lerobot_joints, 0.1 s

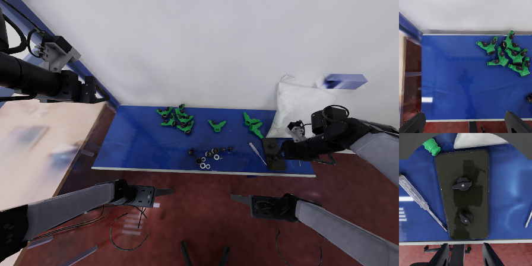R joints -13 73 48 -60 -1 -11, 206 -346 86, 7 1 -100, -2 -100 -2, 42. L joints 13 76 98 -84 7 10, 273 358 313, 46 1 -89, 3 -100 1, 92. Camera 49 4 562, 44 5 -90, 8 -100 -2
{"right_j1.pos": -12.6, "right_j2.pos": 73.2, "right_j3.pos": 48.2, "right_j4.pos": -60.2, "right_j5.pos": -1.1, "right_j6.pos": -11.1, "right_grip.pos": 46, "left_j1.pos": 13.4, "left_j2.pos": 76.3, "left_j3.pos": 98.3, "left_j4.pos": -84.3, "left_j5.pos": 6.5, "left_j6.pos": 10.2, "left_grip.pos": 100}

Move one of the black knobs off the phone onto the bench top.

{"right_j1.pos": -12.0, "right_j2.pos": 74.6, "right_j3.pos": 47.4, "right_j4.pos": -59.5, "right_j5.pos": -0.2, "right_j6.pos": -11.5, "right_grip.pos": 46, "left_j1.pos": 13.4, "left_j2.pos": 76.3, "left_j3.pos": 98.3, "left_j4.pos": -84.3, "left_j5.pos": 6.5, "left_j6.pos": 10.2, "left_grip.pos": 100}
